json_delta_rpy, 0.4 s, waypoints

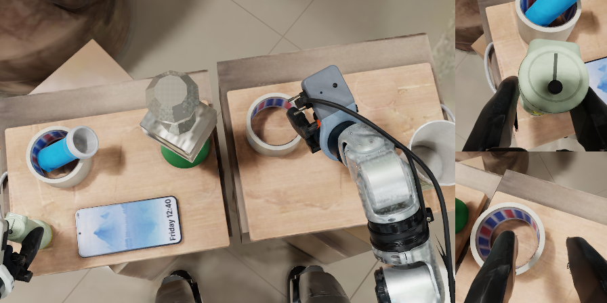R 390 -119 125, 68 22 -70, 30 -95 0, 39. L 286 303 86, 72 -22 -66, -30 -96 0, 36. Camera 150 31 920, 24 -4 -97, -15 -99 0

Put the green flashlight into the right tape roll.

{"right": {"position": {"x": -2.6, "y": 3.8, "z": 0.0}, "rotation": {"roll": 4.3, "pitch": -13.9, "yaw": 4.1}, "grip": 1.00}, "left": {"position": {"x": 6.2, "y": -2.3, "z": 56.5}, "rotation": {"roll": -2.4, "pitch": -1.5, "yaw": -0.3}, "grip": 0.00}}
